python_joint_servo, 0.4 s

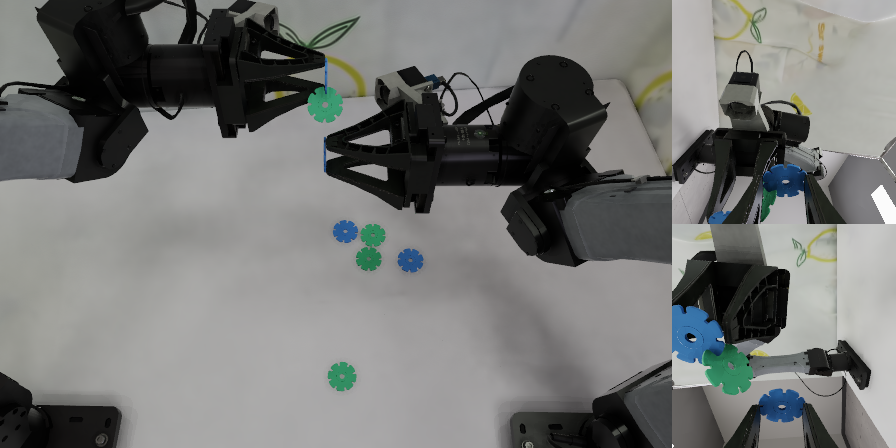R joints 27 86 29 57 -64 97, 229 -24 220, -2 100 0, -13 0 -99, 31. L joints -26 94 47 47 63 -102, 293 1 258, 1 -100 0, 20 1 98, 31. Camera -68 -29 640, 47 1 -88, 1 -100 -1
right.servo_j([0.474, 1.508, 0.509, 1.003, -1.112, 1.701])
right.gripper.move(0.031)
left.servo_j([-0.452, 1.639, 0.826, 0.815, 1.103, -1.776])
left.gripper.move(0.031)

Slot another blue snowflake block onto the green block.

right.servo_j([0.468, 1.514, 0.543, 0.981, -1.118, 1.698])
right.gripper.move(0.021)
left.gripper.move(0.021)
